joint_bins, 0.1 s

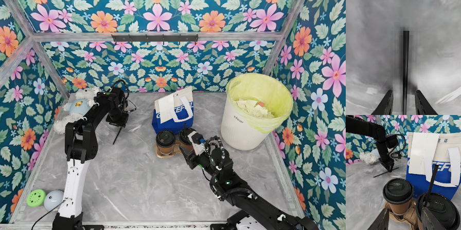R joints 28 56 20 27 -12 -2, 288 -115 197, 75 64 -17, 65 -76 0, 44. L joints -10 146 131 -67 1 4, 516 214 14, 12 -3 -99, -24 -97 0, 31. Camera -113 -57 895, 62 -1 -78, -1 -100 0

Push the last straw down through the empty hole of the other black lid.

128 128 128 128 128 128 126 128 128 128 128 128 128 85
